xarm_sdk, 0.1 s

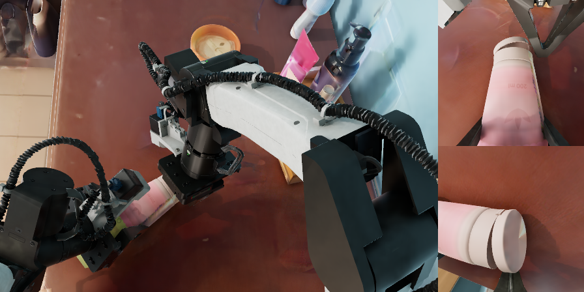R 281 -70 36, -19 8 -98, 49 -85 -16, 0. L 264 21 16, 45 -68 -57, -83 -55 0, 55. Camera 7 6 699, 48 -17 -86, -8 -99 15
right.set_servo_cartesian([281.2, -70.1, 36.2, -170.6, 7.1, 31.2])
right.set_gripper_position(0)
left.set_servo_cartesian([264.1, 20.9, 16.2, -179.6, -55.0, -56.8])
left.set_gripper_position(497)

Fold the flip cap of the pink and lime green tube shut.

right.set_servo_cartesian([286.3, -67.2, 37.2, -170.7, 5.8, 31.4])
left.set_servo_cartesian([261.7, 19.0, 16.2, -180.2, -54.9, -57.2])
left.set_gripper_position(398)
